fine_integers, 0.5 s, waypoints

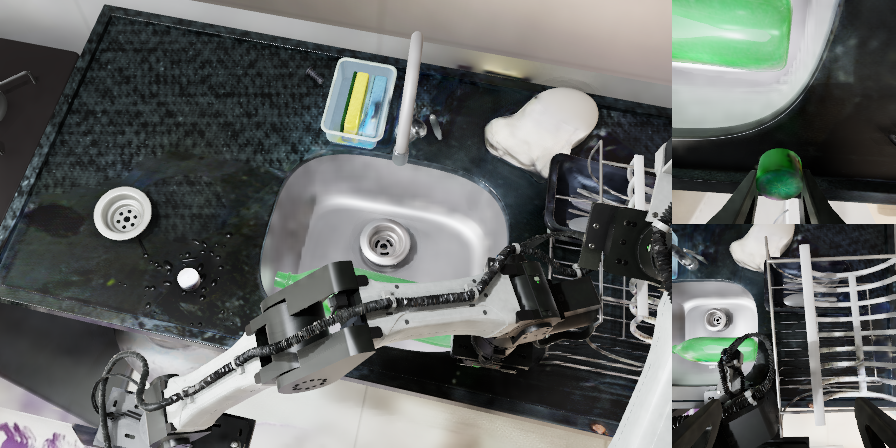R 269 -274 316, 46 0 -89, -1 -100 0, 94. L 190 -163 47, -1 2 -100, 6 -100 -2, 31. Camera -94 -20 1029, 40 9 -91, 22 -98 0
26926,-27401,31602,30516,-149,7450,9400,18990,-16266,4684,-31214,-906,87,3073

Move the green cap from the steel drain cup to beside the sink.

26921,-27395,31605,30519,-150,7451,9400,18240,-17164,3526,-31251,-1157,125,0
